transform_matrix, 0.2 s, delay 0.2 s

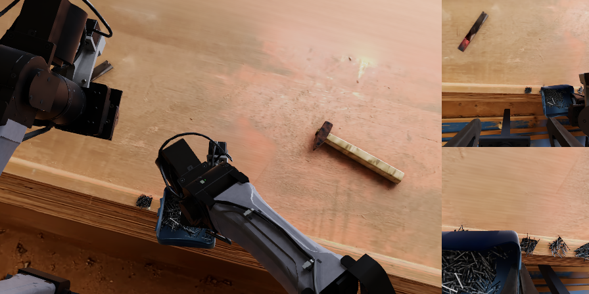R 237 -2 74, 26 -8 -96, 15 -98 12, 3. L 267 212 287, 37 -5 -93, 4 -100 6, 72. Camera -2 -3 872, 42 3 -91, 24 -97 8
right matrix: 0.953 0.155 0.260 0.237 0.181 -0.980 -0.082 -0.002 0.243 0.125 -0.962 0.074; gripper: 0.003
left matrix: 0.928 0.036 0.372 0.267 0.057 -0.997 -0.046 0.212 0.369 0.064 -0.927 0.287; gripper: 0.072

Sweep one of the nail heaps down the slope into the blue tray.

right matrix: 0.949 0.014 0.314 0.131 0.034 -0.998 -0.058 -0.043 0.312 0.066 -0.948 0.083; gripper: 0.001
left matrix: 0.922 0.336 0.193 0.277 0.350 -0.936 -0.045 0.120 0.166 0.109 -0.980 0.216; gripper: 0.044
